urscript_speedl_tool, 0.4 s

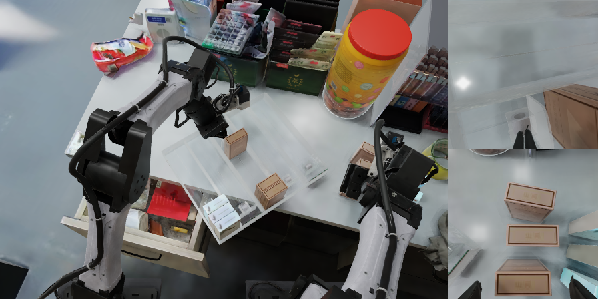R 314 747 274, 20 82 53, 94 -2 -33, 72. L -6 816 423, 45 89 -9, 39 -28 -88, 0. Camera 860, 0 91 42, 100 0 0

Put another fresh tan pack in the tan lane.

speedl(in_tool([-0.015, -0.004, 0.020, -0.01, -0.03, 0.01]), a=5) # right
rq_move(51) # right
speedl(in_tool([0.000, 0.000, 0.000, 0.00, 0.00, 0.00]), a=5) # left
rq_move(255) # left
